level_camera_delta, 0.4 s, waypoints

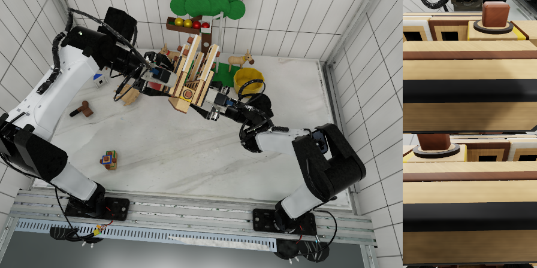R -17 560 438, -93 -22 30, 37 -49 79, 63. L -79 529 447, 78 62 4, -36 50 -79, 63. Camera 847, 1 88 48, 100 -1 0

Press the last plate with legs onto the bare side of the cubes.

R492472485511497506459 L525516479489510494458
